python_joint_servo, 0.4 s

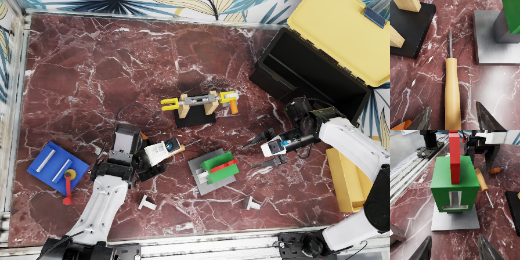R joints 11 109 67 -61 -62 -107, 261 -106 97, -28 85 -45, 95 31 0, 55. L joints -13 87 35 -11 34 46, 274 146 38, 24 -63 -74, -93 -37 1, 55. Camera 153 197 857, 23 -18 -96, -4 -98 17
right.servo_j([0.184, 1.911, 1.173, -1.070, -1.081, -1.870])
right.gripper.move(0.055)
left.servo_j([-0.223, 1.512, 0.614, -0.184, 0.585, 0.805])
left.gripper.move(0.055)

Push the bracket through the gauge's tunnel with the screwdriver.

right.gripper.move(0.056)
left.servo_j([-0.287, 1.633, 0.614, -0.032, 0.528, 0.735])
